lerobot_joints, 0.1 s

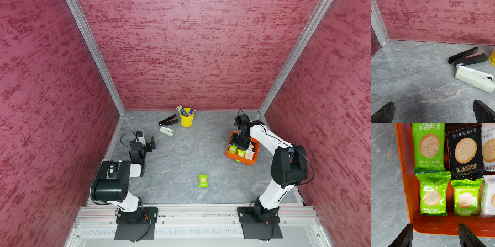R joints 9 102 77 -57 1 34, 354 -250 97, 15 0 -99, -42 -91 -7, 53. L joints 0 89 21 52 -2 -4, 397 315 115, 96 5 -28, 7 -100 5, 92. Camera -131 74 893, 64 -1 -77, -1 -100 1
{"right_j1.pos": 9.2, "right_j2.pos": 101.6, "right_j3.pos": 77.2, "right_j4.pos": -56.8, "right_j5.pos": 0.8, "right_j6.pos": 34.3, "right_grip.pos": 57, "left_j1.pos": 0.3, "left_j2.pos": 89.1, "left_j3.pos": 21.1, "left_j4.pos": 52.0, "left_j5.pos": -2.4, "left_j6.pos": -3.9, "left_grip.pos": 100}

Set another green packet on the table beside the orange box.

{"right_j1.pos": 7.8, "right_j2.pos": 102.5, "right_j3.pos": 76.6, "right_j4.pos": -53.5, "right_j5.pos": -1.1, "right_j6.pos": 33.2, "right_grip.pos": 58, "left_j1.pos": 0.3, "left_j2.pos": 89.1, "left_j3.pos": 21.1, "left_j4.pos": 52.0, "left_j5.pos": -2.4, "left_j6.pos": -3.9, "left_grip.pos": 100}
